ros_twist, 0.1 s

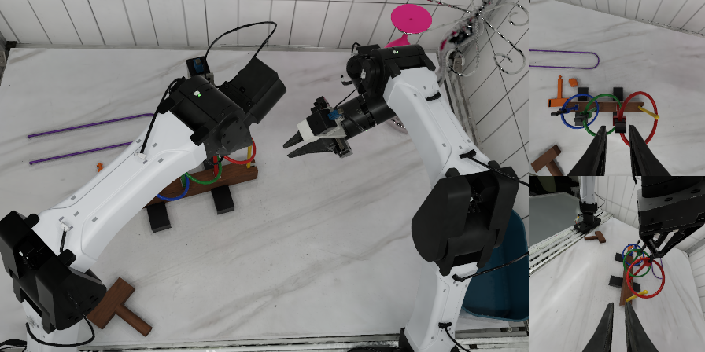R 347 -89 217, -26 84 -47, 89 40 23, 16. L 373 51 223, 49 14 -86, 29 -96 1, 27. Camera 0 11 849, 42 -7 -90, -3 -100 6

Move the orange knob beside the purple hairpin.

right_twist: {linear: {x: 0.000, y: 0.000, z: 0.000}, angular: {x: 0.00, y: 0.00, z: 0.00}}
right_gripper: {position: 0.016}
left_twist: {linear: {x: -0.008, y: 0.001, z: 0.010}, angular: {x: -0.02, y: 0.04, z: 0.00}}
left_gripper: {position: 0.027}
